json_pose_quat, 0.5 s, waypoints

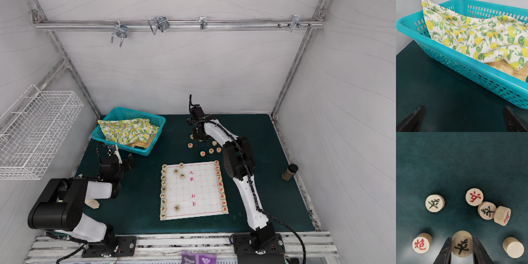R 525 -78 50, 40 7 -91, 14 -99 -2, 24. L 376 330 79, 88 21 -42, 24 -97 1, 93. Camera -127 -52 872, 64 -1 -77, -2 -100 0
{"right": {"position": [0.525, -0.078, 0.050], "rotation": [0.022, -0.976, -0.065, -0.205], "gripper": 0.024}, "left": {"position": [0.376, 0.330, 0.079], "rotation": [0.062, -0.837, -0.104, -0.534], "gripper": 0.093}}

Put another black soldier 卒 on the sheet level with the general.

{"right": {"position": [0.330, -0.005, 0.086], "rotation": [0.046, -0.973, -0.075, -0.212], "gripper": 0.020}, "left": {"position": [0.377, 0.330, 0.079], "rotation": [0.063, -0.837, -0.103, -0.534]}}
